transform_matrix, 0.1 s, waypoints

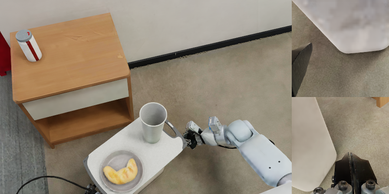R 500 -187 44, 41 72 -56, 79 -59 -19, 3. L 388 122 35, 40 -64 -65, -91 -35 -21, 85. Camera 92 77 1134, 51 -18 -84, -34 -94 0
right matrix: 0.467 0.786 0.406 0.500 0.368 -0.590 0.719 -0.187 0.804 -0.186 -0.564 0.044; gripper: 0.003
left matrix: 0.093 -0.912 0.400 0.388 -0.679 -0.353 -0.644 0.122 0.729 -0.212 -0.651 0.035; gripper: 0.085

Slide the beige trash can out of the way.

right matrix: 0.469 0.788 0.400 0.500 0.370 -0.586 0.721 -0.178 0.802 -0.190 -0.566 0.042; gripper: 0.002
left matrix: 0.094 -0.913 0.398 0.388 -0.680 -0.351 -0.644 0.119 0.727 -0.210 -0.653 0.034; gripper: 0.084
